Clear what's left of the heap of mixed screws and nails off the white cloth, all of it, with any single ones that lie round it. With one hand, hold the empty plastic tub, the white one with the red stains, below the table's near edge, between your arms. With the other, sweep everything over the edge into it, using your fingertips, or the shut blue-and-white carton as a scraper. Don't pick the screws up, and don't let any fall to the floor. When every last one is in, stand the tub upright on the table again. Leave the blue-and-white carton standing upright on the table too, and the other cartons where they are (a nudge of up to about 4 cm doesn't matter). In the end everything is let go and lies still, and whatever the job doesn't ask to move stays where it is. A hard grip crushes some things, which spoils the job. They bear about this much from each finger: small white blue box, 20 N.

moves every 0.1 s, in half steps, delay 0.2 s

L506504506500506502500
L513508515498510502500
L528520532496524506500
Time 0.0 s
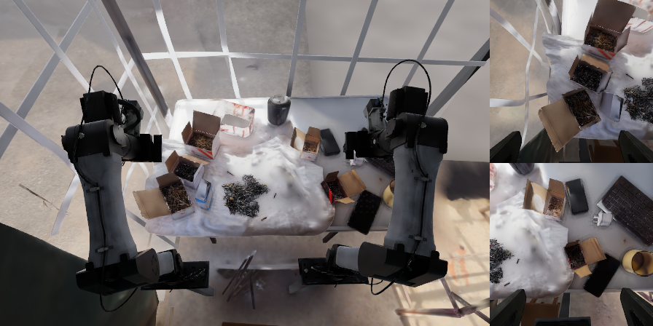C560 R580652345500591542600500499092 L431650341497588547600502503093

L539530546494536508500
L547536555493544512493
L551538557493548514493
L555538559493550516493
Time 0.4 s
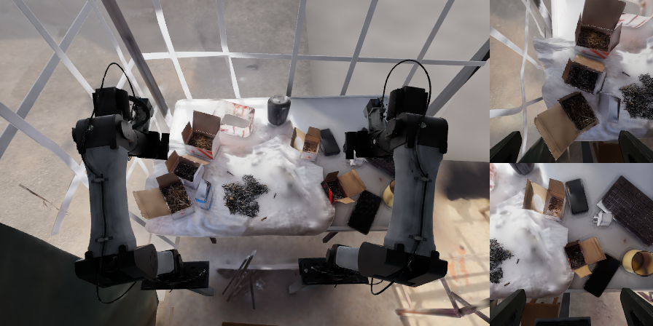C560 R580652345500591542600500499092 L436654347502590544599503489090

L553538559495552516500
L550532561497552516495
L550526563501552516500
L552518567505552516495
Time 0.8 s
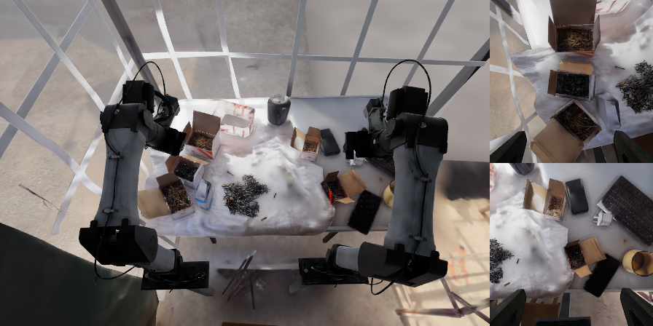C560 R580652345500591542600500499092 L445662356508593537593507464082

L554516569507552516500
L552516569509552517495
L552516569509554517500
L552518569509554517495
